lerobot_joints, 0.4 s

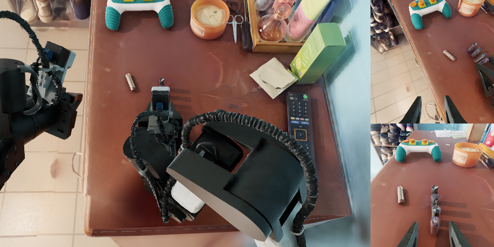R joints 50 119 31 60 47 19, 342 -18 33, 95 -2 -31, -1 -100 3, 39. L joints -8 69 33 -7 13 11, 325 148 122, 68 -32 -66, -42 -91 1, 30. Camera 10 -6 732, 39 -8 -92, -4 -100 7
{"right_j1.pos": 49.7, "right_j2.pos": 118.8, "right_j3.pos": 30.9, "right_j4.pos": 60.5, "right_j5.pos": 47.4, "right_j6.pos": 19.4, "right_grip.pos": 41, "left_j1.pos": -7.9, "left_j2.pos": 68.7, "left_j3.pos": 33.2, "left_j4.pos": -7.1, "left_j5.pos": 12.8, "left_j6.pos": 11.1, "left_grip.pos": 32}

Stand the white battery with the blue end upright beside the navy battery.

{"right_j1.pos": 49.8, "right_j2.pos": 118.2, "right_j3.pos": 30.8, "right_j4.pos": 60.6, "right_j5.pos": 48.1, "right_j6.pos": 19.6, "right_grip.pos": 42, "left_j1.pos": -7.9, "left_j2.pos": 68.7, "left_j3.pos": 33.2, "left_j4.pos": -7.0, "left_j5.pos": 12.8, "left_j6.pos": 11.1, "left_grip.pos": 32}
